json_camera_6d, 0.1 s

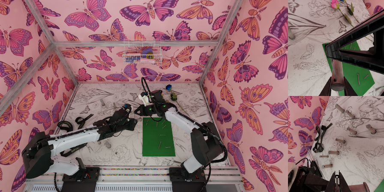R -51 101 816, -82 20 54, 57 14 81, 6. L -55 158 809, 55 -1 84, 84 1 -55, 19. Camera 882, -1 -63 -78
{"right": {"position": [-0.051, 0.101, 0.816], "rotation": [-0.084, -0.970, 0.230, 0.573, 0.142, 0.807], "gripper": 0.006}, "left": {"position": [-0.055, 0.158, 0.809], "rotation": [0.005, -1.000, -0.015, 0.838, 0.013, -0.545], "gripper": 0.019}}

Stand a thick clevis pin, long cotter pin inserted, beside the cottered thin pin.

{"right": {"position": [-0.053, 0.104, 0.814], "rotation": [-0.132, -0.980, 0.146, 0.568, 0.046, 0.822], "gripper": 0.000}, "left": {"position": [-0.057, 0.159, 0.811], "rotation": [0.079, -0.995, -0.060, 0.838, 0.099, -0.537], "gripper": 0.000}}
